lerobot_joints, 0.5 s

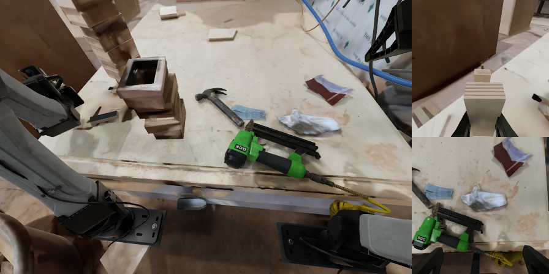R joints -13 78 98 -83 -6 -10, 280 -297 304, 45 0 -89, -2 -100 -1, 92. L joints 41 112 46 52 -3 -2, 373 593 109, 69 68 -24, 71 -71 3, 29. Camera -21 11 460, 56 9 -82, 10 -99 -5
{"right_j1.pos": -12.8, "right_j2.pos": 78.0, "right_j3.pos": 97.7, "right_j4.pos": -83.3, "right_j5.pos": -5.6, "right_j6.pos": -10.3, "right_grip.pos": 100, "left_j1.pos": 41.3, "left_j2.pos": 111.6, "left_j3.pos": 45.6, "left_j4.pos": 52.0, "left_j5.pos": -3.0, "left_j6.pos": -2.5, "left_grip.pos": 32}

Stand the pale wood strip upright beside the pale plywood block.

{"right_j1.pos": -12.8, "right_j2.pos": 78.0, "right_j3.pos": 97.7, "right_j4.pos": -83.3, "right_j5.pos": -5.6, "right_j6.pos": -10.3, "right_grip.pos": 100, "left_j1.pos": 42.1, "left_j2.pos": 117.2, "left_j3.pos": 45.5, "left_j4.pos": 57.5, "left_j5.pos": -0.7, "left_j6.pos": -0.3, "left_grip.pos": 19}
